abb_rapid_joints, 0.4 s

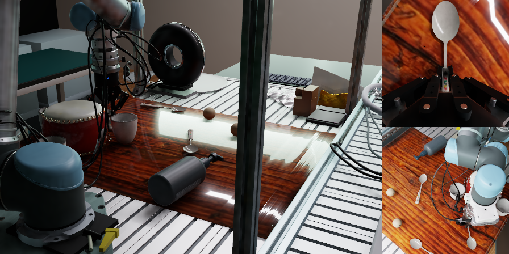R joints 18 -73 97 -114 -90 -26, 517 287 13, 0 0 -100, 72 -70 0, 12. Camera -516 -587 507, 81 45 -37, 49 -87 0
MoveAbsJ [18.2,-72.7,96.5,-114.2,-89.7,-26.4], vmax, fine, tool0;
g_MoveTo 12.0;

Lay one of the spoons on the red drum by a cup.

MoveAbsJ [18.2,-73.8,94.9,-111.5,-89.7,-29.6], vmax, fine, tool0;
g_MoveTo 0.2;
